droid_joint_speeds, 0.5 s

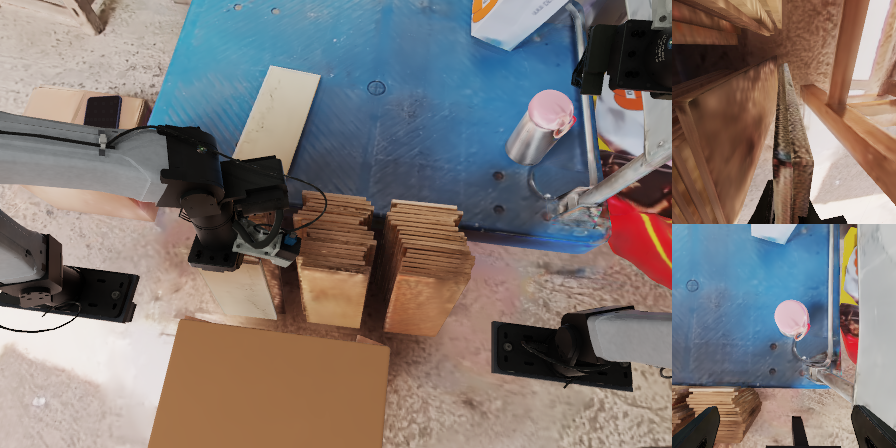R joints 17 79 99 -84 8 13, 278 -342 315, 46 0 -89, 2 -100 1, 92. L joints -69 98 64 -60 10 20, 70 133 63, -18 1 -98, -98 -1 18, 14. Camera -104 -57 717, 37 5 -93, 13 -99 0

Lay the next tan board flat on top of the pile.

[0.00, 0.00, 0.00, 0.00, 0.00, 0.00, 0.00, -0.26, -0.78, 0.24, -0.52, -0.32, -0.40, 1.00]
